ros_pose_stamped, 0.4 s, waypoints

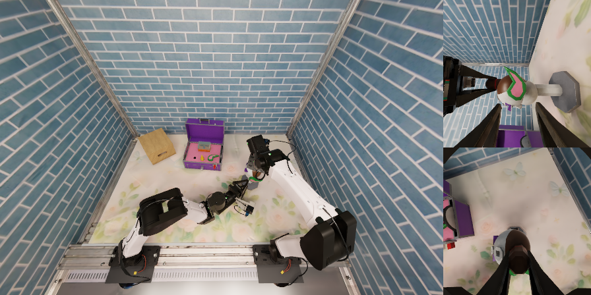R 342 -248 194, 50 -18 -84, -34 -94 0, 28. L 274 -188 122, 62 -78 1, -4 -4 -100, 53. Camera -54 -58 801, 64 -1 -77, -1 -100 1
right_pose: {position: {x: 0.3420, y: -0.2478, z: 0.1941}, orientation: {x: 0.946, y: -0.166, z: 0.275, w: 0.049}}
right_gripper: {position: 0.0280}
left_pose: {position: {x: 0.2739, y: -0.1882, z: 0.1219}, orientation: {x: -0.250, y: 0.658, z: -0.676, w: 0.217}}
left_gripper: {position: 0.0530}

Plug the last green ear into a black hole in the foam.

right_pose: {position: {x: 0.3422, y: -0.2479, z: 0.1941}, orientation: {x: 0.946, y: -0.166, z: 0.275, w: 0.049}}
right_gripper: {position: 0.0172}
left_pose: {position: {x: 0.2763, y: -0.1937, z: 0.1235}, orientation: {x: -0.242, y: 0.649, z: -0.689, w: 0.213}}
left_gripper: {position: 0.0539}
